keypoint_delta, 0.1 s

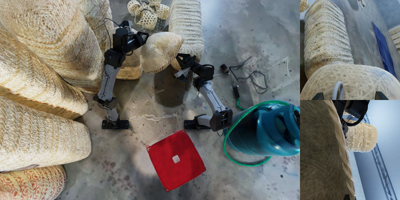R 143 754 511, -85 -42 32, 34 -90 -28, 2. L -33 744 620, 63 31 71, 60 -77 -20, 56. Camera 1237, 0 95 32, 100 0 0

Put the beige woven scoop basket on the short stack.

R500500500502496499498504501 L502507508494508505496499501
